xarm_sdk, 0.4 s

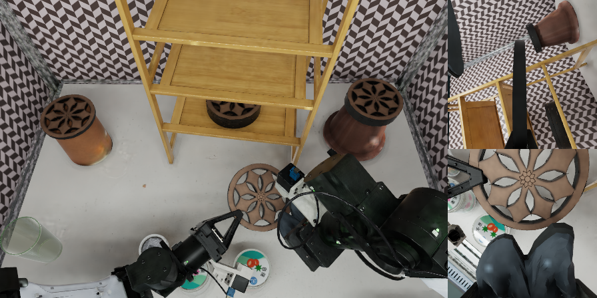R 172 -142 269, 28 26 -92, 68 -74 -1, 73. L 213 -23 210, 65 -76 3, 32 24 -92, 9. Camera 2 -8 830, 51 1 -86, 1 -100 -1
right.set_servo_cartesian([171.5, -142.2, 269.0, -179.4, -22.5, 42.3])
right.set_gripper_position(660)
left.set_servo_cartesian([213.4, -23.0, 209.9, -88.3, 23.3, -138.4])
left.set_gripper_position(82)

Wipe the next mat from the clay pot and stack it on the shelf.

right.set_servo_cartesian([171.8, -143.3, 268.9, -180.0, -22.7, 41.7])
right.set_gripper_position(289)
left.set_servo_cartesian([217.8, -19.4, 208.0, -88.8, 24.4, -137.6])
left.set_gripper_position(0)
